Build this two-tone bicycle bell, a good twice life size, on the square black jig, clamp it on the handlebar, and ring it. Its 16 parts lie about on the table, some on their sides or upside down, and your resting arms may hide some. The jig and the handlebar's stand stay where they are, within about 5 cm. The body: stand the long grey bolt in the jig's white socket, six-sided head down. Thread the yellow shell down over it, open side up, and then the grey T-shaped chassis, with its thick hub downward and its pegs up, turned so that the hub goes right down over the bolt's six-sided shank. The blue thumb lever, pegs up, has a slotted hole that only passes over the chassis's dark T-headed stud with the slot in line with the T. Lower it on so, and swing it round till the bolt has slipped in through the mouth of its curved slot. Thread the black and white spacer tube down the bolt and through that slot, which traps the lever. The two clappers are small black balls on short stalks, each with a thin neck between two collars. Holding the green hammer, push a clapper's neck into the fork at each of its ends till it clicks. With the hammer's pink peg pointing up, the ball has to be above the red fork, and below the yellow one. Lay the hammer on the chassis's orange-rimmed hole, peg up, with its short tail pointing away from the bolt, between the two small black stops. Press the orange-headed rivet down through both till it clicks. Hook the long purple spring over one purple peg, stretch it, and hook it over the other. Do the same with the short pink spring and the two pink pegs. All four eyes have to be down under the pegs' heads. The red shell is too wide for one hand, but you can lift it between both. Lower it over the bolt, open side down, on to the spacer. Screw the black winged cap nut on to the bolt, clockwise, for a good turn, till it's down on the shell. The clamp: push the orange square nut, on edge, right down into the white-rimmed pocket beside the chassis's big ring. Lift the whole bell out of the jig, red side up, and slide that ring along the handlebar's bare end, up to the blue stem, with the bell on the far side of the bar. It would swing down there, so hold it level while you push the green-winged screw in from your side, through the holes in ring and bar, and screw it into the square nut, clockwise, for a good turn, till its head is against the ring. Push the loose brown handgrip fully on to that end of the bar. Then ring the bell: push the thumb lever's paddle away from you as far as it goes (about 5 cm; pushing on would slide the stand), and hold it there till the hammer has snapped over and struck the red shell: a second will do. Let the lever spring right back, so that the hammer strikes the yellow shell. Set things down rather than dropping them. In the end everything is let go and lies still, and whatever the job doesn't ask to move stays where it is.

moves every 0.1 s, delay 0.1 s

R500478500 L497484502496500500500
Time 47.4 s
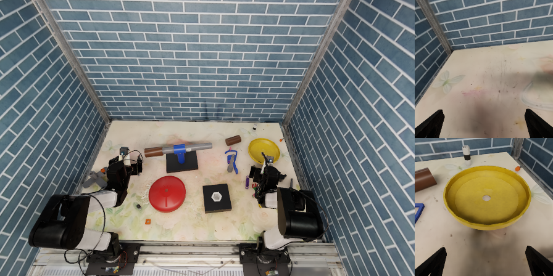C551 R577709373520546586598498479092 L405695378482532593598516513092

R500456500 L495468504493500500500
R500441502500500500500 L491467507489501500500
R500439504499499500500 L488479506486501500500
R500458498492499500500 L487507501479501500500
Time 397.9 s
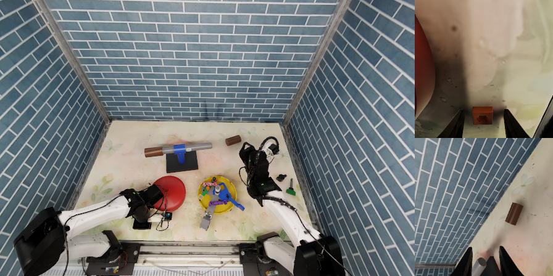C551 R548665376501526596551583477030 L437722310498600500501500400044

L501506501
L500504501
L500500500
hold
L500499500
L501498501
L501497501
L501496500
L501496500
L501496500500500499460
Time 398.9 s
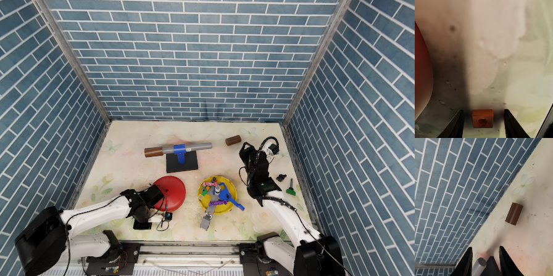C551 R548665376501526596551583477030 L438722310498600500501500400044

L500496501500500499460
L500497501500500500476
L501497501501500499479
L502497501501500499479
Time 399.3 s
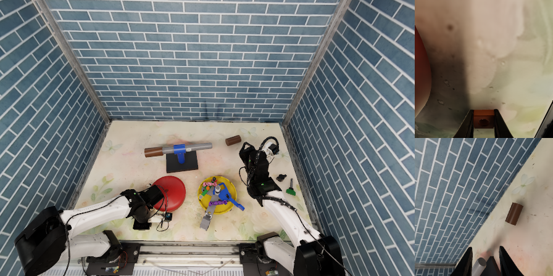C551 R548665376501526596551583477030 L437722310497600500501500400021

L502497502501500499479
L501488501
L501480501
L501473501
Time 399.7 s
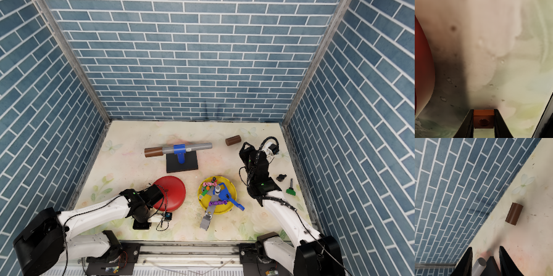C551 R548665376501526596551583477030 L438720310498600501501501400021

L499471499
L496482496
L495492494498500502490
L494500494497500502490
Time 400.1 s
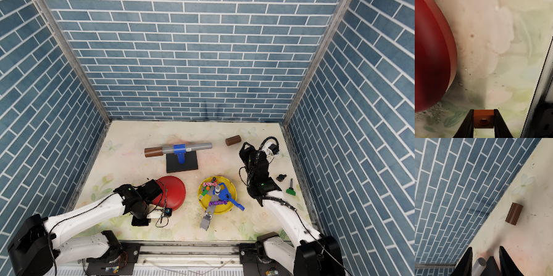C551 R548665376501526596551583477030 L439712312500600503501503400021

L496501496
L498501498
hold
hold
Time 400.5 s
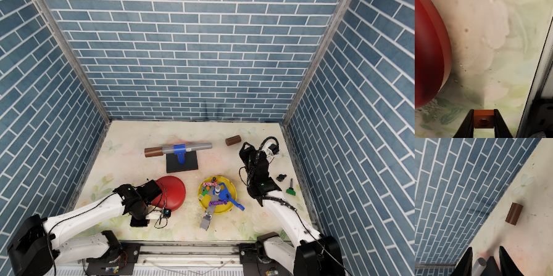C551 R548665376501526596551583477030 L438712311498600501501501400021

hold
L487497504499498500490
L474492510499496499490
L471491510499496499490
L481478502498496498490
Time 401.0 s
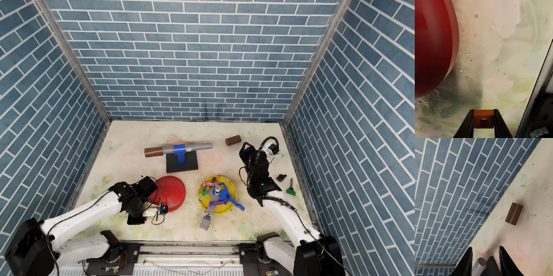C551 R548665376501526596551583477030 L433711313499600501508501400021

L493467495496494497490
L499459492495491496490
L499456490494486496490
L498457487492483496490
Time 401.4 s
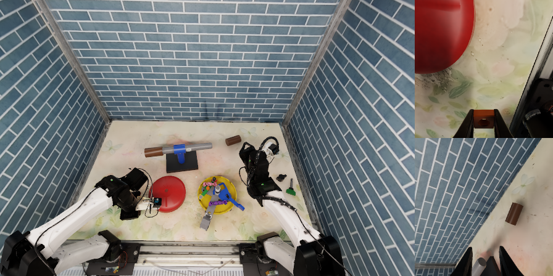C551 R548665376501526596551583477030 L430700314502600500515500401021

L498465487492483497490
L500466490491481496490
L503466493490478496490
L507464499490475494490
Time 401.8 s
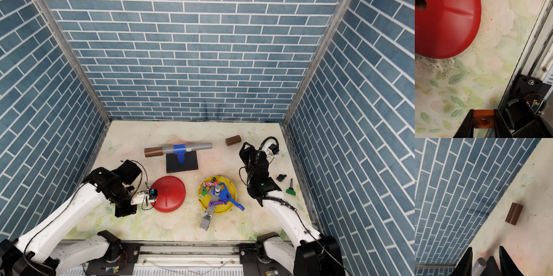C551 R548665376501526596551583477030 L430686313508600496533494406021

L510465502491474493490
L512470504492474492490
L513472506494474491490
L516476509496474489490
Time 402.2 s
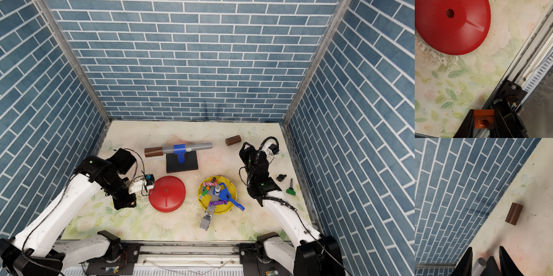C551 R548665376501526596551583477030 L433676316517598495554487417021

L517477513497474489490
R486497494500499501500 L517482514496476490490
R473493488501498501500 L516486515495479492490
R463490483502499501500 L515489515494481493490
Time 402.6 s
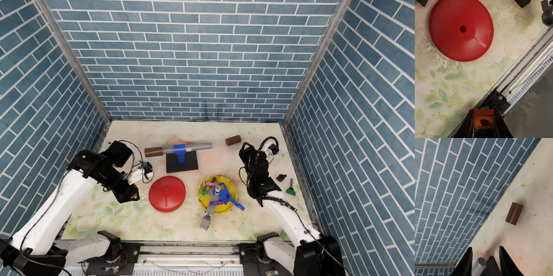C551 R546665375500527596551583477030 L437670318526597498568480429021

R474488486 L512492513495485494490
R479488486503504501500 L513492514495485495490
R478488486504504501500 L513493515494485495490
R468487483504503501500 L515492517493484495490
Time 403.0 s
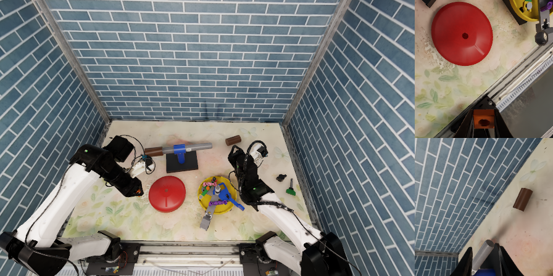C551 R532664370495525597553583481030 L440667322531595497577473442021

R477487488504504502500 L513494514494487496490
R479489490504505502500 L513495514494487496490
R477493489504505502500 L514495515493486496490
R467494485504503502500 L517495518492485495490
